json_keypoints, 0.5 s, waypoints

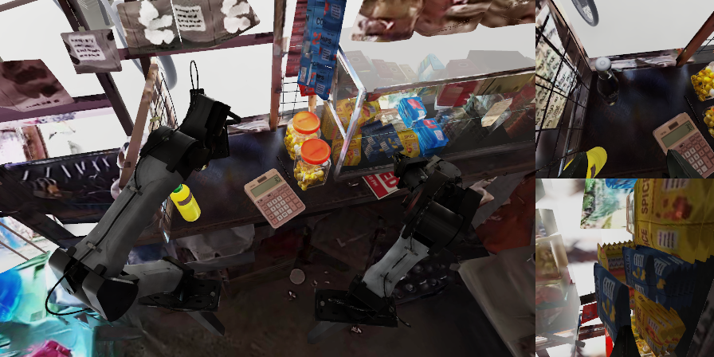R 429 -357 109, 93 29 -24, -23 -5 -97, 1. L 295 172 297, 68 15 -72, 20 -98 -2, 64. Camera -168 -7 919, 51 3 -86, 8 -100 1
{"right": {"points": [317.4, -392.2, 137.9, 431.0, -356.8, 119.5, 426.2, -357.8, 99.4]}, "left": {"points": [213.8, 154.7, 382.8, 303.8, 131.2, 296.0, 287.2, 213.7, 297.3]}}

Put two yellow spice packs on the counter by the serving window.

{"right": {"points": [349.0, -373.1, 122.6, 464.4, -345.7, 101.6, 459.8, -348.4, 82.4]}, "left": {"points": [214.0, 154.6, 382.9, 304.1, 130.8, 296.3, 287.5, 213.6, 297.5]}}
